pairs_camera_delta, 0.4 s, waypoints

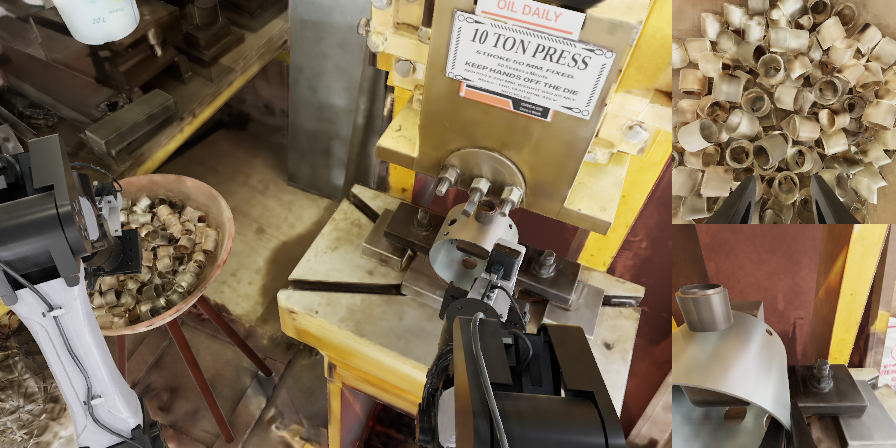R 222 66 778, 49 -60 63, 87 36 -33, 4. L -358 61 985, -5 18 98, 99 -12 7, 42. Camera 757, 0 -66 -76

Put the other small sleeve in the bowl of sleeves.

R: position x=+1 y=-16 z=-17 rotation rx=-0.6 ry=+0.2 rz=-0.1 grip=-4 | L: position x=+67 y=-49 z=-104 rotation rx=+10.3 ry=+11.2 rz=+10.3 grip=+1
